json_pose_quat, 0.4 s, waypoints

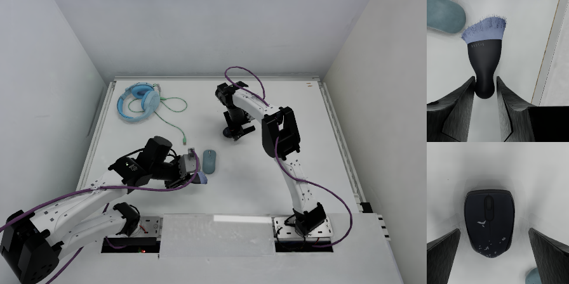R 414 -80 26, 5 -27 -96, -97 -26 3, 88. L 152 112 116, 15 -69 -71, -98 -20 -2, 25. Camera -110 13 856, 49 0 -87, 0 -100 0
{"right": {"position": [0.414, -0.080, 0.026], "rotation": [0.095, 0.786, -0.603, 0.102], "gripper": 0.088}, "left": {"position": [0.152, 0.112, 0.116], "rotation": [0.235, 0.714, -0.588, 0.300], "gripper": 0.025}}

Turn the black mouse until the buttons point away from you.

{"right": {"position": [0.412, -0.079, 0.026], "rotation": [0.097, 0.786, -0.602, 0.106]}, "left": {"gripper": 0.000}}
